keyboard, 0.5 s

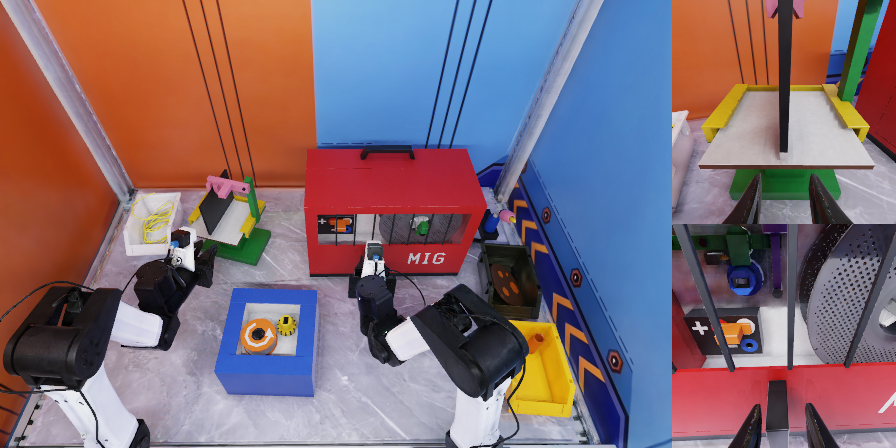R 83 757 534, 1 19 98, 100 1 -1, 32. L -302 743 563, 27 13 95, 96 0 -27, 35. Camera 873, 0 76 65, 100 0 0

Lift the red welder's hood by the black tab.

R> w4 x1 L> d2 w7
